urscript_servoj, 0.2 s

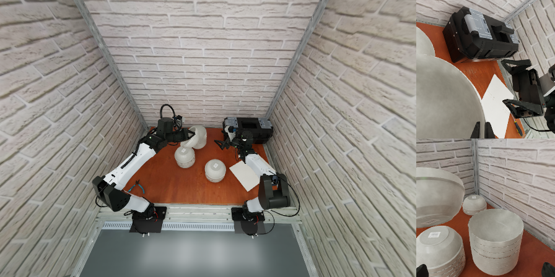R joints 7 85 55 24 -52 -5, 403 -127 282, 52 85 -8, 85 -53 -1, 93. L joints -27 86 87 -29 23 -38, 367 40 343, 54 -73 -42, -33 -64 70, 3. Camera -112 -50 877, 64 0 -77, 1 -100 1
servoj([0.1217, 1.4894, 0.9605, 0.4146, -0.9014, -0.0958]) # right
rq_move(0) # right
servoj([-0.4754, 1.4952, 1.5229, -0.4983, 0.4077, -0.6667]) # left
rq_move(246) # left

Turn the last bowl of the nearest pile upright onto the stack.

servoj([0.1194, 1.4858, 0.9619, 0.3448, -0.8840, -0.1289]) # right
servoj([-0.5272, 1.7098, 1.8258, -0.7538, 0.1431, -0.2298]) # left
rq_move(255) # left
